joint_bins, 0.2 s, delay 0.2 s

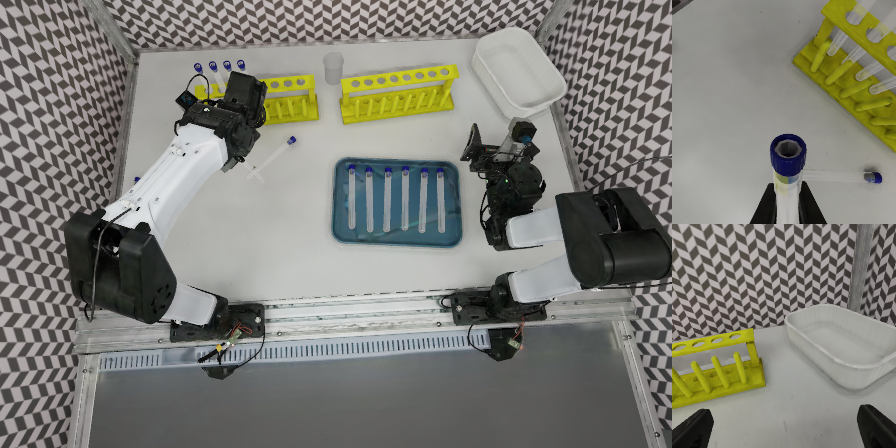R joints 3 91 10 76 10 5, 361 -319 139, 99 -13 -10, -14 -99 -7, 92. L joints -21 90 70 -50 -29 -63, 355 260 151, 44 34 -83, 71 -69 9, 15. Camera -46 52 836, 30 -2 -95, -6 -100 0

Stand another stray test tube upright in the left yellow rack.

128 128 128 128 128 128 255 132 126 108 195 141 182 0
